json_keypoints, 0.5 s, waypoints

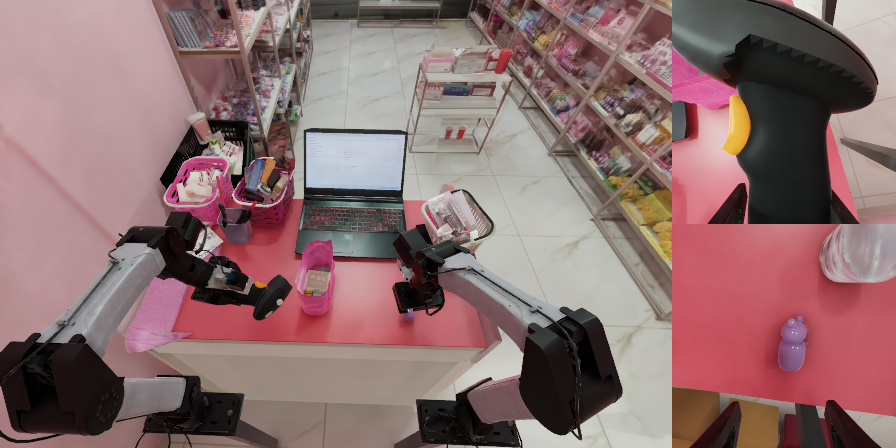R 235 -202 87, 8 2 -100, 19 -98 0, 57. L 224 214 164, 5 -57 -82, -95 23 -22, 51. Camera -96 -34 804, 64 3 -77, 3 -100 -2
{"right": {"points": [224.7, -204.4, 207.0, 227.3, -164.2, 87.6, 241.9, -239.6, 87.2]}, "left": {"points": [217.6, 282.0, 263.1, 190.1, 222.5, 156.5, 257.4, 205.9, 172.0]}}

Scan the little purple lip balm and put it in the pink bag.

{"right": {"points": [223.6, -210.3, 206.7, 231.8, -169.2, 87.7, 242.8, -246.0, 87.3]}, "left": {"points": [217.6, 282.0, 263.2, 192.5, 221.9, 157.1, 255.1, 206.5, 171.6]}}
